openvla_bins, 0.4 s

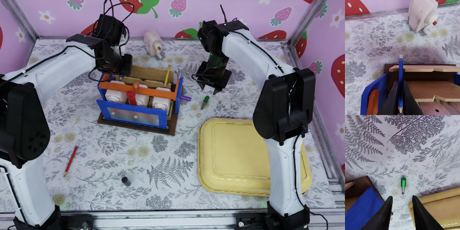R 131 -94 759, -3 46 89, 90 40 -18, 38. L -174 -165 748, 7 -3 100, 99 16 -6, 7. Camera 696, 3 -47 -88

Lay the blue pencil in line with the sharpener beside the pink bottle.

129 128 128 128 128 128 109 128 129 132 128 128 128 0
